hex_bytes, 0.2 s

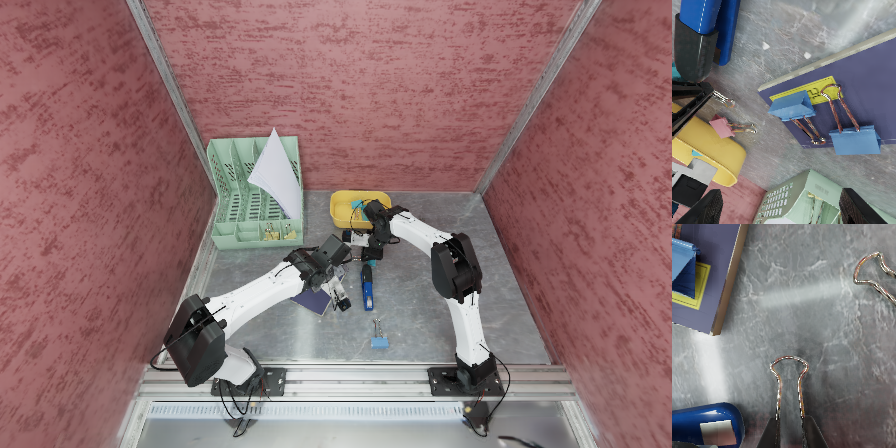R 109 851 506, -34 94 -3, 14 9 99, 15. L -13 748 392, 15 87 47, -82 37 -43, 73. Camera 886, 1 79 61, 100 -1 0

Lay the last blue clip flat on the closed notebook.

7FA7FB8088097FB808FFF9677B07D17B38C88D1366
